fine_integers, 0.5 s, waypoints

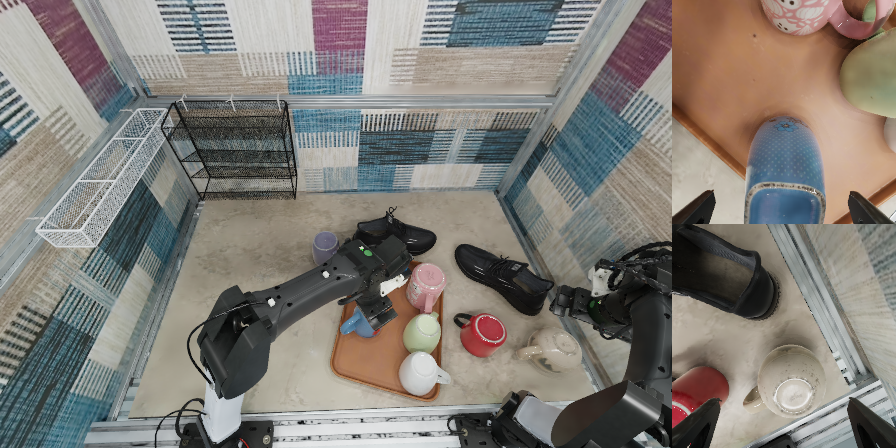R 188 -475 164, 25 -17 -95, -49 -87 2, 92. L 254 -28 108, 9 -15 -99, -87 -49 -1, 92. Camera -46 55 799, 63 -1 -77, -3 -100 -1
18821,-47471,16433,29145,-7608,4387,9240,25402,-2825,10811,26342,-15377,2325,9202

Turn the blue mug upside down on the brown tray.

19135,-47599,16405,29198,-7164,4306,9240,25182,-2615,10171,26347,-15369,2228,5048
